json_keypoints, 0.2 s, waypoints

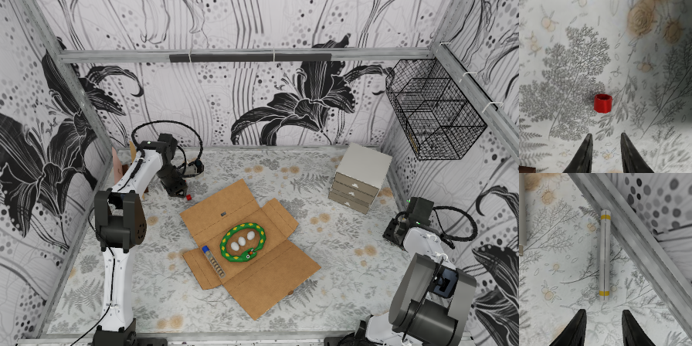R 301 -482 67, 40 -29 -87, -59 -81 0, 34. L 488 237 60, 9 -15 -98, -85 -52 0, 27. Camera -117 -38 910, 63 0 -78, -1 -100 0
{"right": {"points": [252.5, -447.0, 171.0, 316.6, -460.5, 67.0, 284.9, -503.6, 66.8]}, "left": {"points": [477.7, 255.0, 178.3, 468.2, 224.6, 60.2, 508.6, 249.2, 60.1]}}

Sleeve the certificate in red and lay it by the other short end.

{"right": {"points": [252.5, -447.0, 171.0, 316.7, -460.2, 66.9, 284.7, -503.8, 66.7]}, "left": {"points": [486.1, 259.1, 183.3, 478.4, 221.6, 67.2, 520.9, 242.1, 67.3]}}
